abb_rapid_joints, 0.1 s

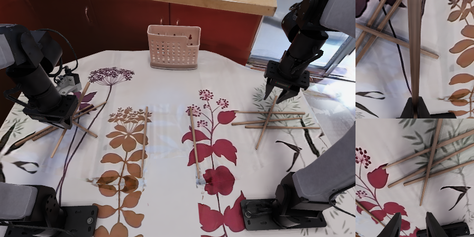R joints -6 94 79 -77 -2 20, 281 -297 131, -4 4 -100, -44 -90 -2, 33. L joints -2 80 59 -69 1 7, 222 273 99, -2 0 -100, -16 -99 1, 6. Camera -80 -2 545, 58 -4 -82, -4 -100 2
T_ROB_R: MoveAbsJ [-5.7,93.8,78.8,-76.7,-1.7,20.5], vmax, fine, tool0;
T_ROB_R: g_MoveTo 32.7;
T_ROB_L: MoveAbsJ [-2.4,80.0,58.6,-68.7,1.0,7.1], vmax, fine, tool0;
T_ROB_L: g_MoveTo 6.2;

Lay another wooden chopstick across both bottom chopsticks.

T_ROB_R: MoveAbsJ [-9.8,95.6,78.8,-73.3,0.2,18.7], vmax, fine, tool0;
T_ROB_R: g_MoveTo 33.3;
T_ROB_L: MoveAbsJ [-12.2,77.9,60.7,-73.1,0.4,11.2], vmax, fine, tool0;
T_ROB_L: g_MoveTo 0.0;
